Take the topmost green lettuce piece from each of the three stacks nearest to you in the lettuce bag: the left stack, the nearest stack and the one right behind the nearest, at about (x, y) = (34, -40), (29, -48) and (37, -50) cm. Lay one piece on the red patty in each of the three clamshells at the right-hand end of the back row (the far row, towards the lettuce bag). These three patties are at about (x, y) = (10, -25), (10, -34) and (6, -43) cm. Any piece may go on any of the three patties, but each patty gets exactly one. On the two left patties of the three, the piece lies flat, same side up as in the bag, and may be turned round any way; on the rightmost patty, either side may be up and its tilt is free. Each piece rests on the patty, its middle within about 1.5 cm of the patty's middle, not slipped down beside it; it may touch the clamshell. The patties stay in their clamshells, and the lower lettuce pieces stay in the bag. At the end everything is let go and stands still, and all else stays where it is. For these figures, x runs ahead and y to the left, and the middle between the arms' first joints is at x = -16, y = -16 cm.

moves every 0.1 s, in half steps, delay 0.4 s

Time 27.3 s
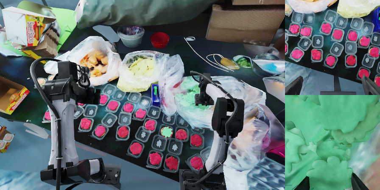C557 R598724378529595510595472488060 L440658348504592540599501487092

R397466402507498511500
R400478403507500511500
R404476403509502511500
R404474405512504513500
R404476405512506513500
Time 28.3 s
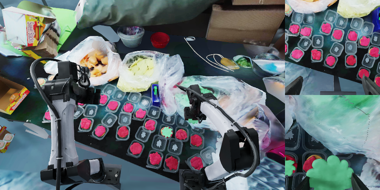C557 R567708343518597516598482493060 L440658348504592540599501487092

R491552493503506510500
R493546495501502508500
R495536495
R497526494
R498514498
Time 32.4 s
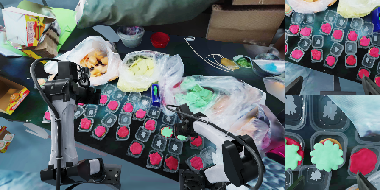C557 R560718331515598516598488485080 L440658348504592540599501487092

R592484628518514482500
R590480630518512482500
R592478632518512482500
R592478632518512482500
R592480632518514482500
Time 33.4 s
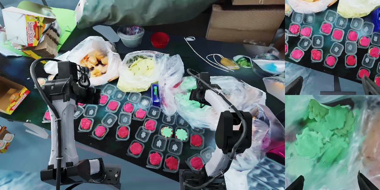C557 R589710380532589534588485456080 L440658348504592540599501487092

R523542525510514487500
R513544508509514489500
R507542495501512492500
R505538491499510494500
R503522496499508494500
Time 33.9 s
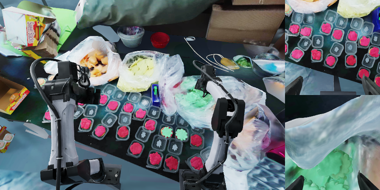C557 R603715401542581541582485445080 L440658348504592540599501487092

R502510496500506496500
R500504498500504496500
hold
hold
hold
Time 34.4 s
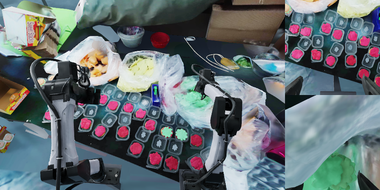C557 R605721402546579541579484441080 L440658348504592540599501487092

hold
hold
R498504500
R496504500
hold
hold
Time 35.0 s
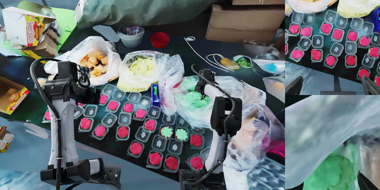C557 R605721402547578540578483440080 L440658348504592540599501487092

hold
R497510504498498498500
R497518506498496496500
R497518508
R499514506
R499512506498496496500
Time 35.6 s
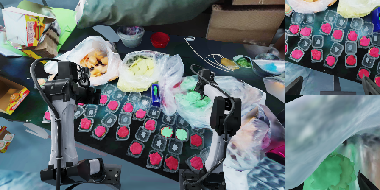C557 R605722402548578540578483440080 L440658348504592540599501487092

R499512506498496496500
R498514504498496496500
R500512504498494496500
R500508502498496498500
R500510500498496498500
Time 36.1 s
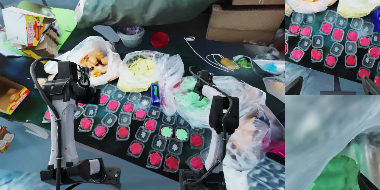C557 R604726402549578539578482440080 L440658348504592540599501487092

R500508500
R500504498
R500504498
R500504498
R500504498496496498500
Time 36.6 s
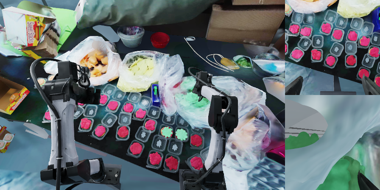C557 R604728403549578540578481440080 L440658348504592540599501487092

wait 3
R500504498
R500504498498496498495
R500504500498498498495
R500504498498498498495
R500502500498498500495
R500502500498498500495
R500502500498498500495
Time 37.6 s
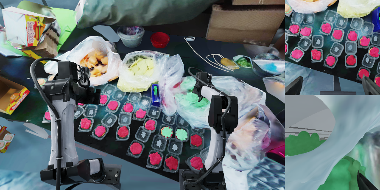C557 R604728403549577540578481441077 L440658348504592540599501487092

R500502500498498500495
R500502500500498500495
R500502500500498500495
R500502500498498500495
R498502500498498502495
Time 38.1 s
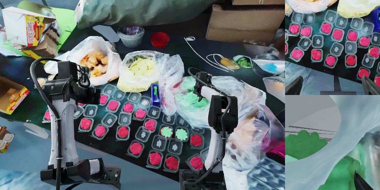C557 R604728403549577540578480441066 L440658348504592540599501487092

R498502500500498502495
R498502500500498502495
R498502500498498502495
R496504500498498502495
R496502502500498504495
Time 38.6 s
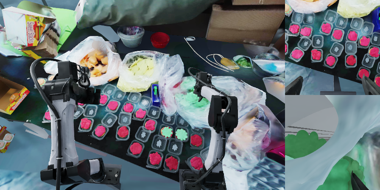C557 R605728403550577540578479441057 L440658348504592540599501487092

R496504502500498504495
R496504500500498504495
R496504500498498504495
R496504500498498504495
R496504502500498504508
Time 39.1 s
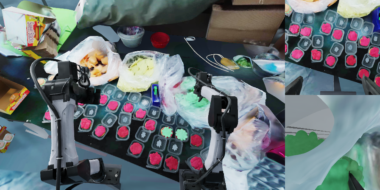C557 R605728403551577539578479441051 L440658348504592540599501487092

R496504502
R496504500
R496504502
R496504500
R496504500
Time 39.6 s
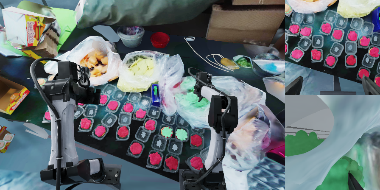C557 R605728403551577539578479441050 L440658348504592540599501487092

R496504500
R496504500
R496504500
R496504500
R496504500
R496502500
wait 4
R498490498
R497480494
R497456490
R496434484
R490406471500496504500
R489380463504494503500
R478364432510492503500
R469364407512490503500
R459398378506488503500
R452428371504488503500
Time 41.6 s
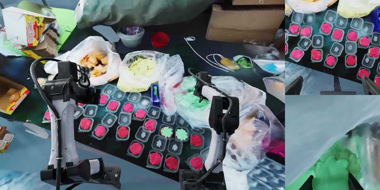C557 R602725396545583534581478445050 L440658348504592540599501487092

R451454363502488504500
R453464361502488504500
R455464362504488503500
R455464364504490503500
R457468364505490505500
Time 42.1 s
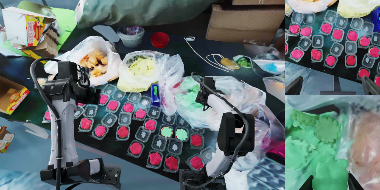C557 R594712373538585537585483451050 L440658348504592540599501487092

R458472366507492505500
R464508385507494507500
R470546405507496507500
R485572441501496508500
R495570478503496508500
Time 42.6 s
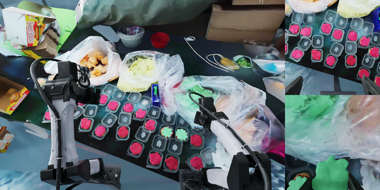C557 R583710338529588537592486462050 L440658348504592540599501487092

R500554502505496505500
R504548500500494502500
R506532499
R508520501
R509504505
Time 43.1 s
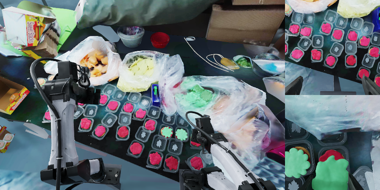C557 R578722326521590539594492467050 L440658348504592540599501487092

R511496507
R511490509503502496500
R511490509505502495500
R511488509505502495500
R511488509505502495500
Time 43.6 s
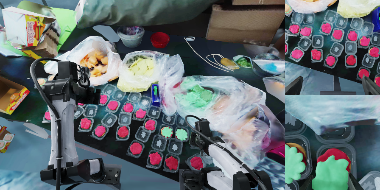C557 R577730324518591537595494470050 L440658348504592540599501487092

R511488509505502495500
R511488509505502495500
R511488509505504495500
R511488509505504495500
R511488509505504495500
R511488509505504495500
R511488509505502495500
R511488509505502495500
R509488509505502495500
R507488509505502495500
R507488509505502495500
R507488509505502495500
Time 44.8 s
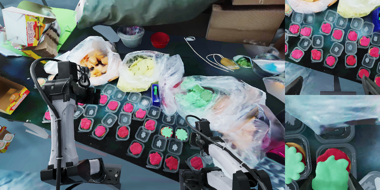C557 R577730324517591537595494470050 L440658348504592540599501487092

R507488509505502495500
R507488509505502495500
R507488509505502495500
R505488509506500497500
R503490508
R501492508
R501494506
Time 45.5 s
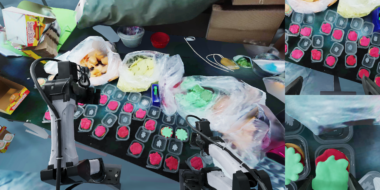C557 R578730324519591537595493469050 L440658348504592540599501487092

R501494506
R501494506
R503504506
R505510505
R506516499
R505526487494500499500
R505528487494500499500
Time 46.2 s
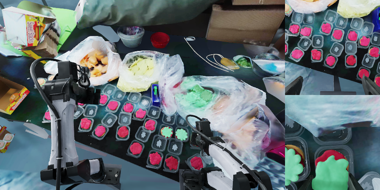C557 R578729326519590539595493469050 L440658348504592540599501487092

R505524487494500499500
R505524487494500499500
R503524490
R503524490494500499500
R505522487494500499500
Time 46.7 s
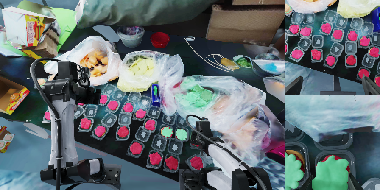C557 R579731327519589541595494469050 L440658348504592540599501487092

R503516488
R503512488
R503510490
R503510490
R503510490
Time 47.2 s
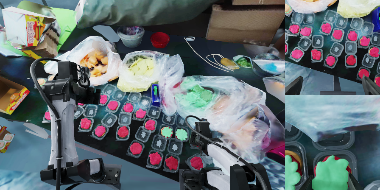C557 R579733327519589541595494469050 L440658348504592540599501487092

R503510490
R503510490
R503510490
R503510492
R503506496
R502504498
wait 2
R500500500500500500514
